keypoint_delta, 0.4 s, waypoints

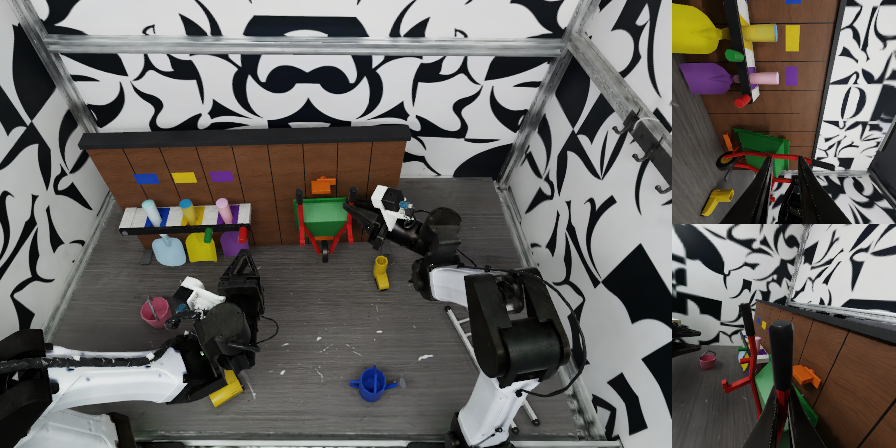R 39 598 532, -89 -15 43, 45 -25 86, 11. L -156 633 424, -7 0 100, -1 -100 0, 28. Camera 870, 1 78 63, 100 -2 0

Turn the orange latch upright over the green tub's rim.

R498506522506497510496503491 L500500500500495500500504500
